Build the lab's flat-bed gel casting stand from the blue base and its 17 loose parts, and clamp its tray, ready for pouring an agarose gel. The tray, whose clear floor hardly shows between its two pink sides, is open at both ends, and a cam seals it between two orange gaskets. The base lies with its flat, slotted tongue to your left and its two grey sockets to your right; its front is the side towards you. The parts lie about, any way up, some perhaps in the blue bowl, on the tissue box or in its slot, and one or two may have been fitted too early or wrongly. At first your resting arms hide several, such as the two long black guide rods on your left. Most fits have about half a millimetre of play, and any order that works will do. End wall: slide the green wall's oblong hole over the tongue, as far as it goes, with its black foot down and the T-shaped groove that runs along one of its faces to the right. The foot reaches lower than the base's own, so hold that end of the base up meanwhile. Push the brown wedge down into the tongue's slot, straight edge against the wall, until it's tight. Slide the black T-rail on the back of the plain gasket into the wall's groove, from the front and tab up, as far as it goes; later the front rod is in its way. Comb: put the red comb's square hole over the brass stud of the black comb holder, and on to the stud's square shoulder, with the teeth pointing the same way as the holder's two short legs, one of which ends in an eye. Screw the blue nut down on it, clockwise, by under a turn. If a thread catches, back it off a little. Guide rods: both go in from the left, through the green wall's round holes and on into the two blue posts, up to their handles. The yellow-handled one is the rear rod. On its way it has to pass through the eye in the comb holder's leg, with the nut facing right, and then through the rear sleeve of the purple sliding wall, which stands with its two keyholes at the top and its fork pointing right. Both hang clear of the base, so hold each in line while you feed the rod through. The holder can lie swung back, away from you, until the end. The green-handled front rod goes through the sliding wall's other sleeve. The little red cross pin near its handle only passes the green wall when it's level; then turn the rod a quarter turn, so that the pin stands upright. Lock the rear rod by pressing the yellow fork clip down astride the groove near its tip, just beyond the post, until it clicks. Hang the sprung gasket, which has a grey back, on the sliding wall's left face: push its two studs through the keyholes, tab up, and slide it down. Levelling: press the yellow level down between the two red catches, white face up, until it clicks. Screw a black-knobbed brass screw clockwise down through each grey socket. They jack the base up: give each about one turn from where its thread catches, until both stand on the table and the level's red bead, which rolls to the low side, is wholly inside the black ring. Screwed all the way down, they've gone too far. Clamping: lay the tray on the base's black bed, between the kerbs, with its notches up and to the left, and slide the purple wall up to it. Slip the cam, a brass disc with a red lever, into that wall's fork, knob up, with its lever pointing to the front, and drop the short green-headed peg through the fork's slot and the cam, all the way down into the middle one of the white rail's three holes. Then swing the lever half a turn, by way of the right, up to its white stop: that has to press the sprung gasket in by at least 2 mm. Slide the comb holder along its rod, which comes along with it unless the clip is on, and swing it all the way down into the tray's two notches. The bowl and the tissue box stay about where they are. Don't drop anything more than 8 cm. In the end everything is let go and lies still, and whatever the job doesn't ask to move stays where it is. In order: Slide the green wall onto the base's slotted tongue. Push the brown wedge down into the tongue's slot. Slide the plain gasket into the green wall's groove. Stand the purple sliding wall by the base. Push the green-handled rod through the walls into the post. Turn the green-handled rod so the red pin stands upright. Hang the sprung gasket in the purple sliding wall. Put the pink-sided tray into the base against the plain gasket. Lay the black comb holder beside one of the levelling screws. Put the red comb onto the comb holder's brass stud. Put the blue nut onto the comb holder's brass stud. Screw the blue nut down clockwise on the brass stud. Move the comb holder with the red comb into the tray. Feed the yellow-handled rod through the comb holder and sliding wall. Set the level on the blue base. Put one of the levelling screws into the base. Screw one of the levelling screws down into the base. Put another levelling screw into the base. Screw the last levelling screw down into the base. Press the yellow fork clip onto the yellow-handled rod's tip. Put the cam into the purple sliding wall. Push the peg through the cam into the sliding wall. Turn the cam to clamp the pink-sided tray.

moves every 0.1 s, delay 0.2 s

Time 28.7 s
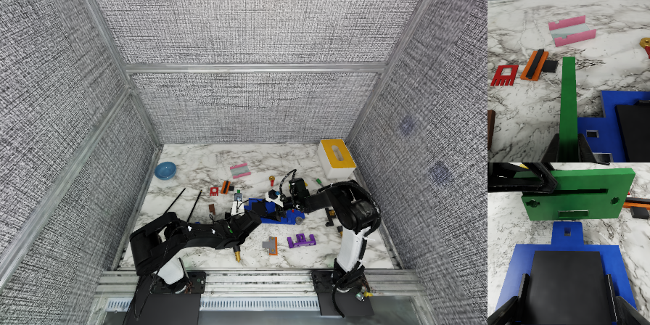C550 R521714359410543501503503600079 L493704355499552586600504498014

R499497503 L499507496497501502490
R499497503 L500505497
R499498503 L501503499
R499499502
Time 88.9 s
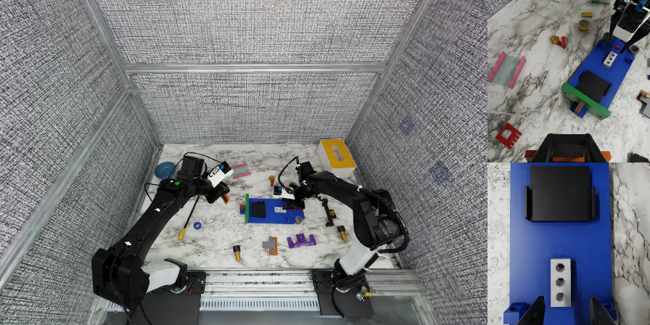C550 R544707360448585503504499600039 L486672352569563535548496412025

R498501496 L543512449522536469490
L539515452524536471490
L535514468522531476490
L533516483520526480490
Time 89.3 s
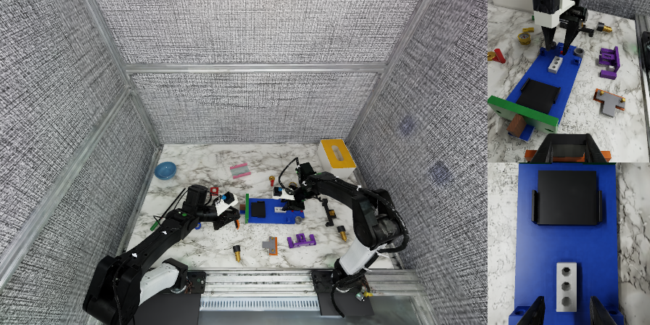C550 R543708359446584501503500600039 L496690333589543514519492402025

L529509500516518485490
L525506509513512489490
L519496510510508492490
L515493507507506494490
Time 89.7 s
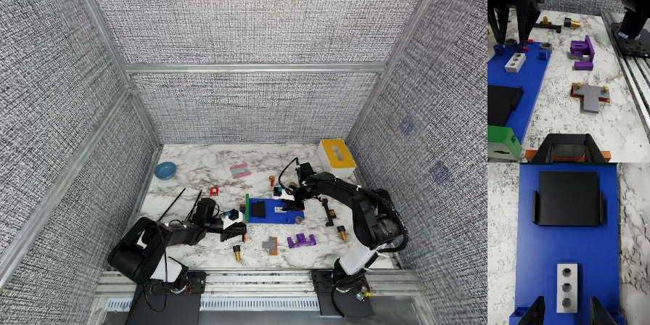C550 R543708358446584501502500600039 L502705330593536500503492400025

L512485504507506494490
L511484502506506494490
L510484501506505494490
L510484501505505494490
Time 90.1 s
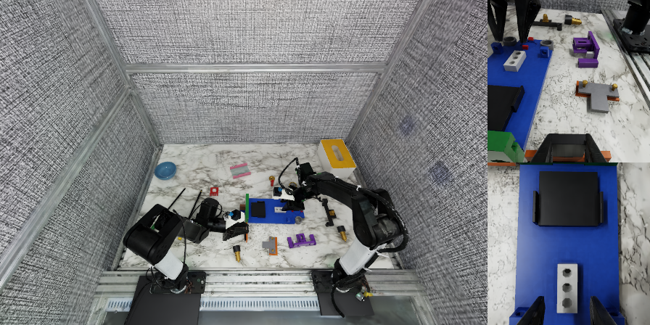C550 R543708358446584501502500600039 L504707331594535500502494400025

L509485500505505495490
L509486499504505495490
L507488499503505496490
L505491499502504497490
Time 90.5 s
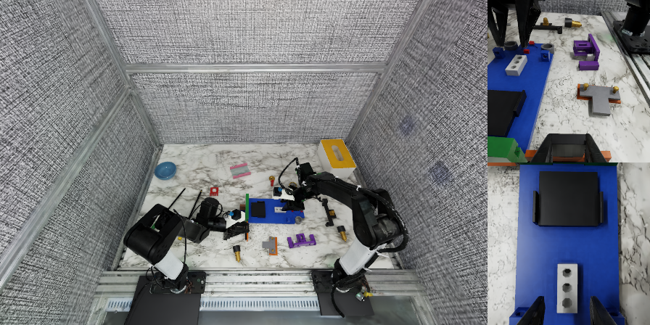C550 R543708358446584501502500600039 L505706332594533499501496400025

L502495499501502498490
L501498499
hold
hold
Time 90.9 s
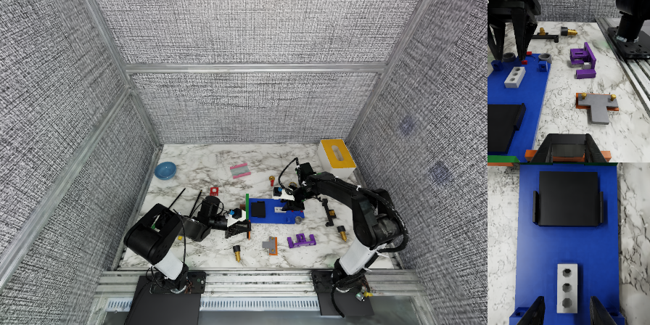C550 R543708358446584501502500600039 L506703332595530497497499400025

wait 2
R493509504501501500500 L499501499
R485518507502502500500
R482524506 L499501499
R485526504 L499501499
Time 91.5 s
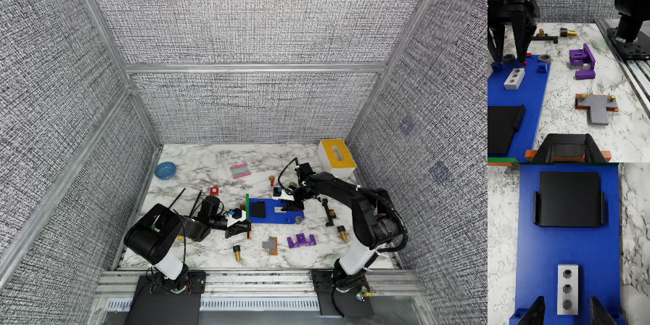C550 R540711358446584500501500600039 L506703332595530497497499400025

R492519502500502499500 L499501499
R497512501 L499501499
R500506502 L499501499
R502503501
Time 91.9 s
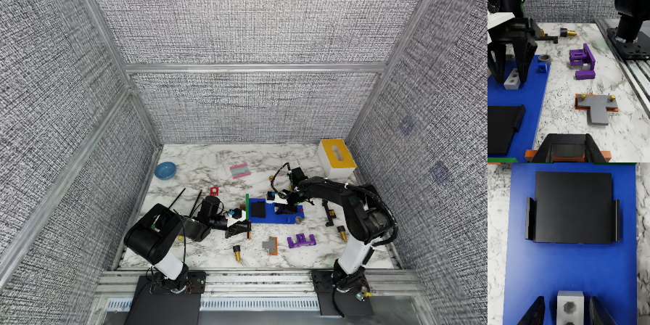C550 R536716358447585499501501600039 L506703332595530497497499400025

R502503501
R503504500
R503503500
R503503500
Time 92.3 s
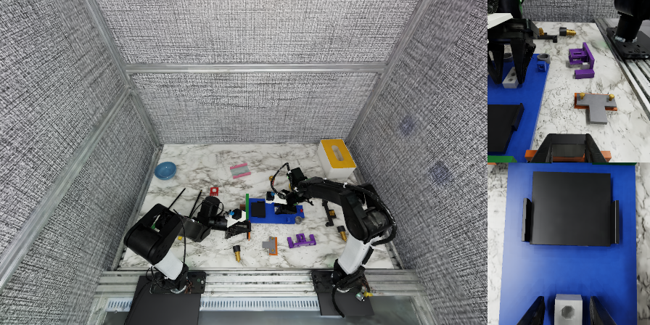C550 R536716358446584500501501600039 L506703331595530497497498400025

R502502500500502499462
R501501501500501499461
R500500500500501500479
R501500499499500500479
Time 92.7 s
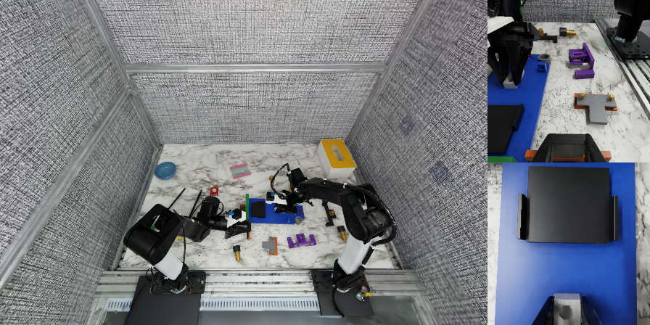C550 R537717358447585501502500600022 L506703331595530497497498400025

R501500499499500500479
R501502499
R501504499
R501504499
R501504499
R501504499
R501504499
R501504499
R501504499
R500504499
R500504499
R500504499
R501504499
R500503499
R500504499
R500504499
R501504499 L499500503501500501490
R501504499 L498499505
R500503499 L498499505
R500503499 L499499505
R500504499 L501498507
R501504499 L501497509
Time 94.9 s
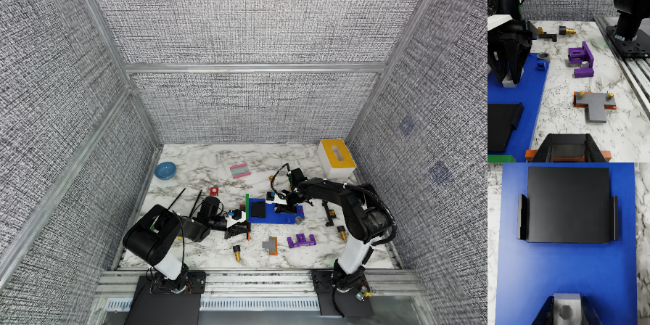C550 R537717358447585501502500600022 L506704331595531496497498400025

R501504499 L501497510
R500504499 L500499509
R500504499 L499500507
R500504499 L498501506
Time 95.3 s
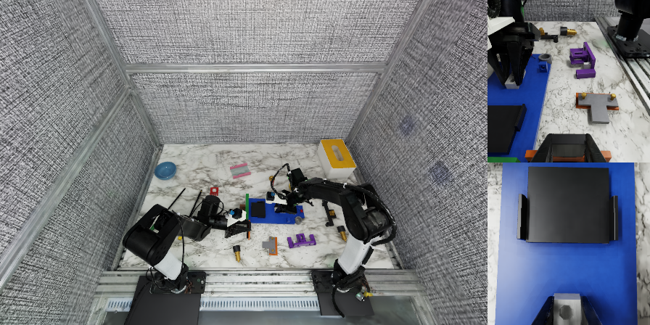C550 R537717358447585501502500600022 L506703332595531497497500400025

R501504499 L498501507
R500503499 L500500507
R500503499 L502499506
R500504499 L504500506
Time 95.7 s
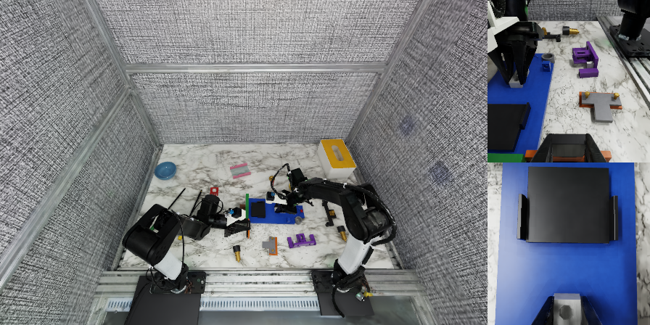C550 R537717358447585501502500600022 L506703333595532498498500400025

R501504499 L503500506
R501504499 L503501508
R500503499 L501500509
R500504499 L501500510
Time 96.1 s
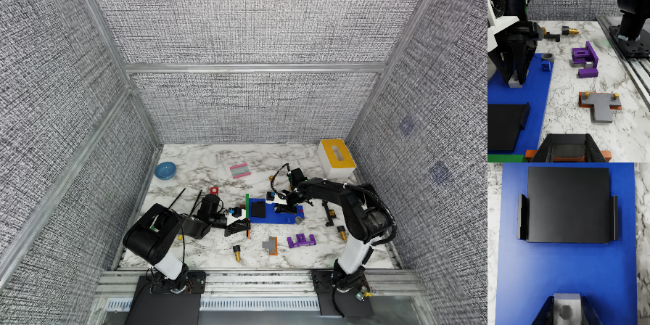C550 R537717358447585501502500600022 L506703333595532497497499400025

R500504499 L500500508
R501504499 L500501507
R500504499 L500501506
R500504499 L500501506
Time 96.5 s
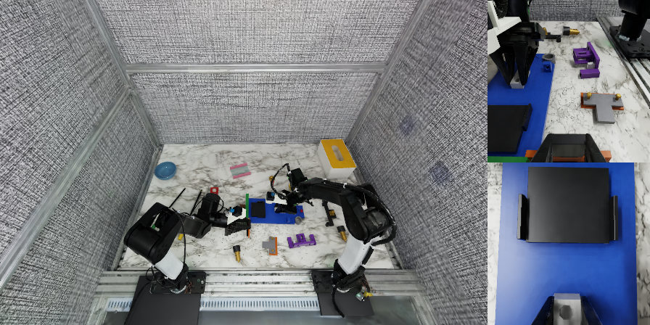C550 R537717358447585501502500600022 L506703334595532497497499400025

R500504499 L500501506
R501504499 L500500504
R501504499
R501504499
